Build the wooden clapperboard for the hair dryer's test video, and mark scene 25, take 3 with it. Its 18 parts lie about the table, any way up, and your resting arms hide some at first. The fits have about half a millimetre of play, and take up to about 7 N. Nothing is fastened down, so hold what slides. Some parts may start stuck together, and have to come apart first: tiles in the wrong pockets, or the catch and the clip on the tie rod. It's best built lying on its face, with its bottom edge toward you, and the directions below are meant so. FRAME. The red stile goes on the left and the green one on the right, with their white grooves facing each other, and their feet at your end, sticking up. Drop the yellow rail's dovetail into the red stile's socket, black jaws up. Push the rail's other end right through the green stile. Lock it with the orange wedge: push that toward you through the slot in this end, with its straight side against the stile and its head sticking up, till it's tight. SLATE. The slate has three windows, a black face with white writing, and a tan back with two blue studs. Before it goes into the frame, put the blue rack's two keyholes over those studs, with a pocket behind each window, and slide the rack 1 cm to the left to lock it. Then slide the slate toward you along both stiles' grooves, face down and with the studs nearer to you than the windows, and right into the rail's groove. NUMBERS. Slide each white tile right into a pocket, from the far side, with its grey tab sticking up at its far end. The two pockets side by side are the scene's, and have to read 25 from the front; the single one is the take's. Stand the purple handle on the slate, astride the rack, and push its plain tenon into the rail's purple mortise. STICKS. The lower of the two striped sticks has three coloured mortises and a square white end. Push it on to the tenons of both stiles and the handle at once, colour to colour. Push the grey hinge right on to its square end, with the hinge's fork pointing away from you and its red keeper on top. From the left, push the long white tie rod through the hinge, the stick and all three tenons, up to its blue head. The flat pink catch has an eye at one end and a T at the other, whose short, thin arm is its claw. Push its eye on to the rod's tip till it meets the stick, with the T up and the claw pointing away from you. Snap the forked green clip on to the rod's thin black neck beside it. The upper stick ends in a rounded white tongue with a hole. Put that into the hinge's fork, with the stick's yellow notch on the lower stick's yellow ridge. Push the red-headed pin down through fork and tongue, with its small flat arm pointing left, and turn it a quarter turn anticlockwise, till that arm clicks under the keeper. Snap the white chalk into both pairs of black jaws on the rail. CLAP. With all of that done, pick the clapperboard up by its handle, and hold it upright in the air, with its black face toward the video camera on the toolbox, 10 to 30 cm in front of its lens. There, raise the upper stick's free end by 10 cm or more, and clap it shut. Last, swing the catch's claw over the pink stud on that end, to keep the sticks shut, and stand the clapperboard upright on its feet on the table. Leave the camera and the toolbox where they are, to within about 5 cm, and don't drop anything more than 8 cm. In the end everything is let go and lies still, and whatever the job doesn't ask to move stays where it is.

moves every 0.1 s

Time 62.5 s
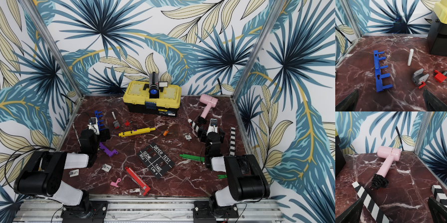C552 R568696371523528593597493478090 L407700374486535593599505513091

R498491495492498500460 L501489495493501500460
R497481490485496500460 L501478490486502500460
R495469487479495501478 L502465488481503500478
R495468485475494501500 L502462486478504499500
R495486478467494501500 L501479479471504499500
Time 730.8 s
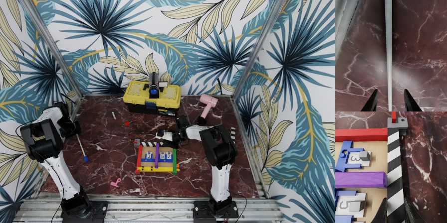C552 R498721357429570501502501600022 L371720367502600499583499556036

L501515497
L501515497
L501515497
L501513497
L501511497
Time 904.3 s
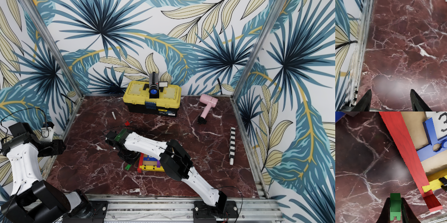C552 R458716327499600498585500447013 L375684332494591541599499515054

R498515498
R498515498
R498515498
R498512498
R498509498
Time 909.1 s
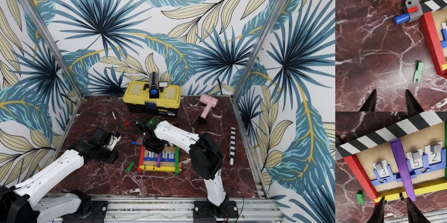C552 R491704337495600500594504465029 L439703330516594531591498459040

R532469509505487510500 L529513483503504501500
R531468509506487509500 L529513482503504500500
R530468509507486509500 L527514482503504500500
R528470508507487508500 L524514483503503500500
R520475505506489508500 L516510489503501500500
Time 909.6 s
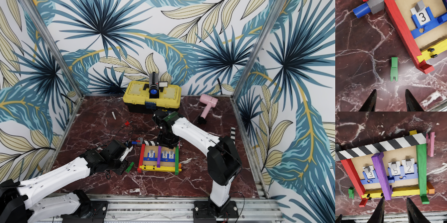C552 R505696341490599503597511476029 L452708321521593530585498447040

R509480502504492506500 L510514498503499501500
R501485500503494506500 L505518504502497501500
R497487499502496505500 L503521506501497502500
R497487499502497505500 L501516506502497501500
R498487499502498505500 L502512507503498500500
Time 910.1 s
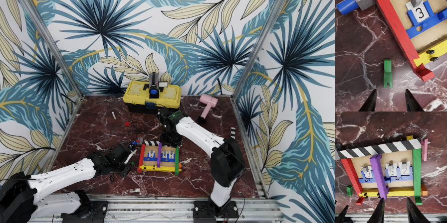C552 R507695341488599504597512481029 L455713320521593530585498447040

R498487499502498505500 L501510506503498500500
R498488500502499504500 L500511506
R499491500502500503500 L499512505
R499495500 L499512505
L499512505
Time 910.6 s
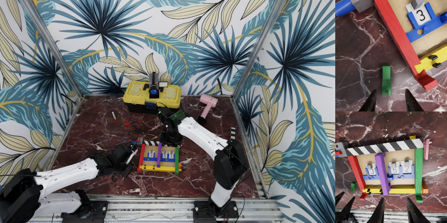C552 R506692341485599506597516483029 L456716322522592531585498447040

L498510504
L497507503
L496505502
L496505501
L495505501
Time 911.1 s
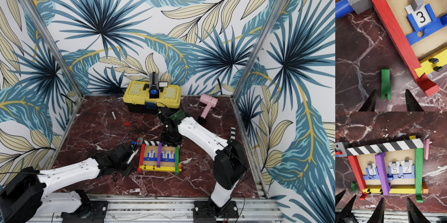C552 R506692341485599506597516483029 L457717322523592532585497447040

L495505500
L495505500
L497503500
L498501501
hold
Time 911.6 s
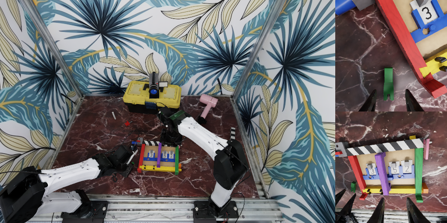C552 R506692341485599506597516483029 L456718322520592532585499448040

hold
hold
L501504502
L501508505500501500500
L501510506
L501509506
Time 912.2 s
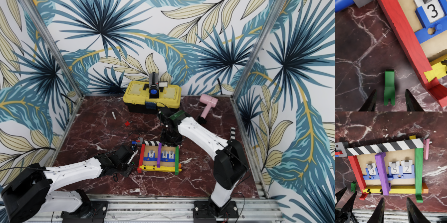C552 R506692341485599506597516483029 L455721323519593532586500449040

L503507505
L504506505
L503507504
L502506504
L502503503
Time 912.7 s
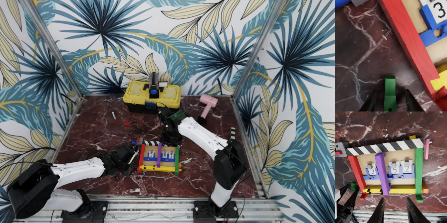C552 R506692341485599506597516483029 L456724325519593532586500449040

L502501502
hold
hold
hold
hold
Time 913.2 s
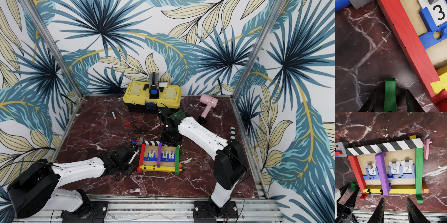C552 R506692341485599506597516483029 L456724325520592533586500448040

L500500499499502500466
L500500499499501500466
L500500499499501500484
L500500499499501500492
L500500500499500500492
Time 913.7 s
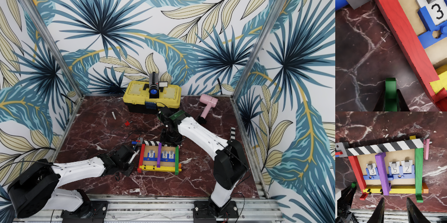C552 R506692341485599506597516483029 L457724325521592532585500447014

L500500500500500500492
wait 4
R514496501502496501500 L501489500
R528491502504493501500 L502479501501501500490
R537489501506490502500 L502472502
R542487498507488501500 L509468508506505500490
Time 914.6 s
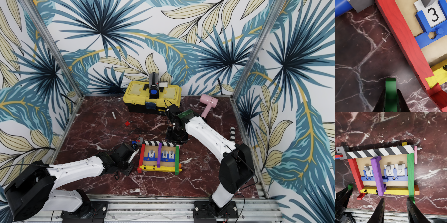C552 R514688343482598510597519485029 L457720325520593532585500447014

R541488496507485500500 L514470511509509501490
R537492495506484499500 L515475512511511503490
R538492493506483498500 L517477514513512503490
R539492491507482497500 L520477518515513503490
R538492490506483497500 L520478519515512503490
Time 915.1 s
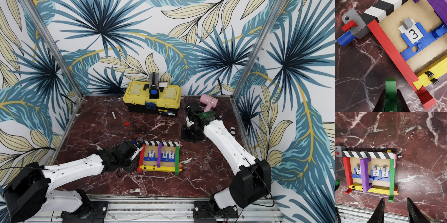C552 R530682343480596519598521500029 L462713329522590538577508437014

R538491490507482497500 L523478522517513503490
R538491490508481496500 L525478523518513502490
R534493489507482496500 L525479523518512502490
R517500492500490500500 L530477526520513502490
R500508495492499505500 L534474528523514503490
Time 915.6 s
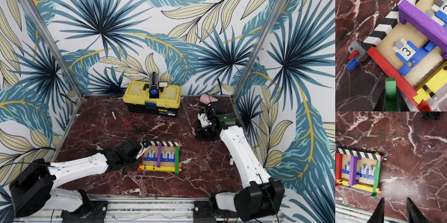C552 R544676343479594527598518512029 L469710334524584548565523427014

R491515499486507509500 L539472531525515503490
R487515503483512512500 L541471532527515503490
R486511504483516513500 L542471533528515503490
R487509504483518513500 L543471533529514504490
R487509503482519513500 L545470533529513504490
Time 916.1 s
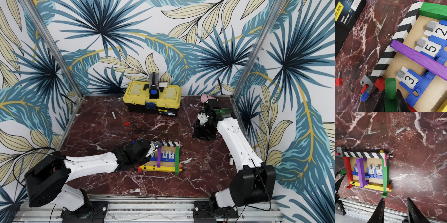C552 R540680345471594515595531493029 L481707343529573562546547424014

R487510503481520513500 L547469533530512504490
R486510503480520512500 L549469533530511504490
R486510502480520512500 L549471532530509504490
R486509502480519511500 L550472531531508504490
R486510501479519511500 L550473530531507504490
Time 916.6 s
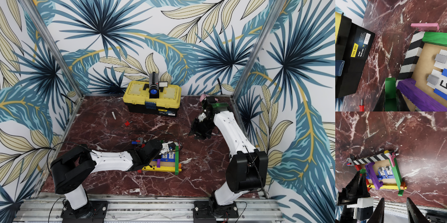C552 R536683348461592504585538465029 L497705353532556576527572436014

R489508499484514508500 L537474523524504501490
R489508499483514508500 L524473515517502497490
R489507499482515508500 L513472509511500495490
R488509502479517509500 L510475506508499494490
R487511502477518509500 L509479505506499495490
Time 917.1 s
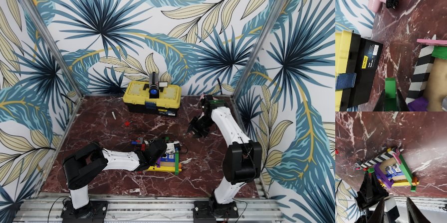C552 R533685351453588497573537443029 L503703356534547582521581445014

R486511501475519508500 L509480504506499494490
R486510500475519508500 L508483503504500495490
R486509499475519508500 L505489501503500496490
R486509498474519508500 L502495500
R486509499474518507500 L500497500
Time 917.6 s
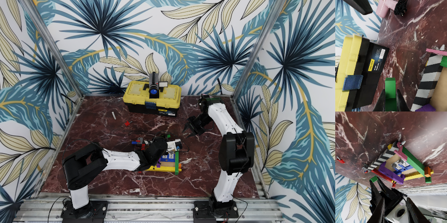C552 R528688354444582488555526421029 L505699358535541584526582449014

R485509499473518507500
R485509499472518507500
R485508498472518506500
R485508498471517506500
R485508497471517505500
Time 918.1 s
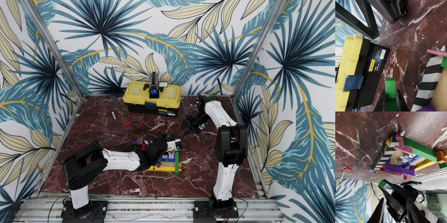C552 R523691357435574480536506407029 L505699358535541584526582449014

R485508497470516505500
R485508496469516505500
R484508497469516505500
R484508496468516504500
R485507495469515503500
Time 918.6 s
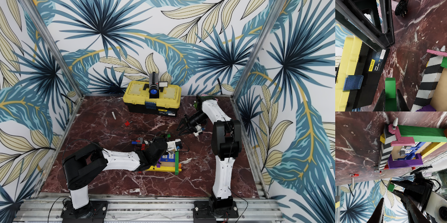C552 R519693360428564475517481403029 L505699358535541584526582449014

R486506494471513503500
R486505493474510503500
R486505492475509503500
R486505492475508503500
R486506492475508502500
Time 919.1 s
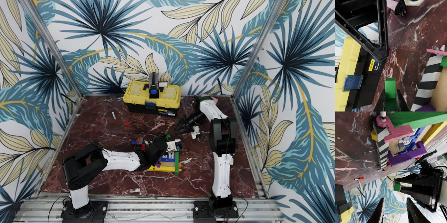C552 R516695362423557472506462408029 L505699357535541584526582449014

R488505491478507502500
R491504490482505501500
R493502489486503501500
R494503489488501501500
R495503489489500501500
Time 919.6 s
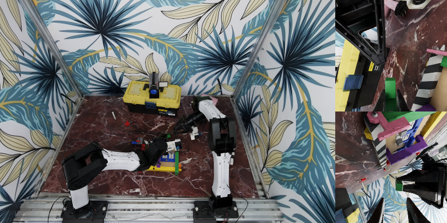C552 R514695362421554471502454411029 L505699357535541584526582449014

R495504489489500501500
R496504490491500501500
R497502493494500501500
R499500496497500501500
R500501497
